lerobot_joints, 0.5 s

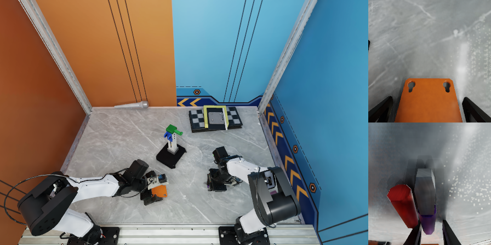R joints 16 88 39 -37 -20 101, 207 -188 14, -3 34 -94, -100 -9 0, 26. L joints -41 86 29 -2 22 32, 191 57 23, 12 -61 -79, -98 -19 0, 91. Camera -126 -66 896, 64 0 -77, 0 -100 0
{"right_j1.pos": 16.0, "right_j2.pos": 88.1, "right_j3.pos": 39.1, "right_j4.pos": -37.4, "right_j5.pos": -20.0, "right_j6.pos": 101.2, "right_grip.pos": 28, "left_j1.pos": -40.7, "left_j2.pos": 86.1, "left_j3.pos": 29.4, "left_j4.pos": -1.5, "left_j5.pos": 22.3, "left_j6.pos": 32.0, "left_grip.pos": 98}

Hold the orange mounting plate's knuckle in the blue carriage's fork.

{"right_j1.pos": 16.1, "right_j2.pos": 88.6, "right_j3.pos": 39.4, "right_j4.pos": -37.1, "right_j5.pos": -20.0, "right_j6.pos": 101.1, "right_grip.pos": 0, "left_j1.pos": -40.7, "left_j2.pos": 86.1, "left_j3.pos": 29.4, "left_j4.pos": -1.5, "left_j5.pos": 22.3, "left_j6.pos": 31.8, "left_grip.pos": 61}
